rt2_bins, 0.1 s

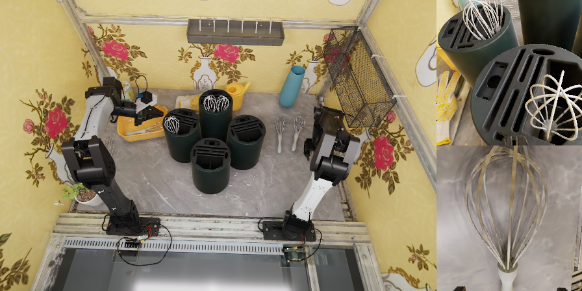R 294 -450 70, -22 -20 -96, -25 -94 25, 61. L 368 209 257, 23 -86 -46, -97 -14 -22, 2. Camera -199 -27 941, 53 1 -85, 3 -100 1

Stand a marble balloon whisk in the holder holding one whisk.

0 132 125 122 128 128 128 75 128 128 128 128 128 128 250
